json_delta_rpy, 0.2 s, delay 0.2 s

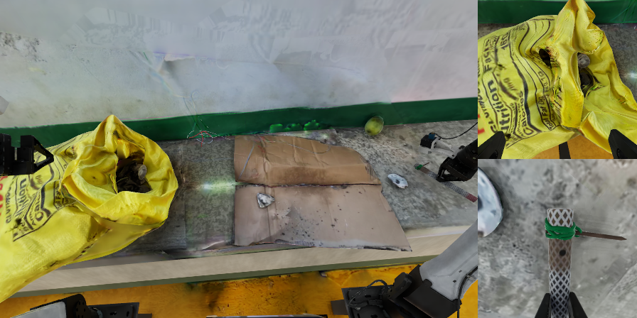R 316 -630 46, -1 4 -100, 58 -82 -3, 17. L 273 401 317, 48 -1 -88, 0 -100 1, 95. Camera 4 -2 692, 54 -2 -84, -6 -100 -2

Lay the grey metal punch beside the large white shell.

{"right": {"position": {"x": -0.1, "y": 0.1, "z": -5.2}, "rotation": {"roll": -0.1, "pitch": 0.3, "yaw": 0.1}, "grip": 0.12}}
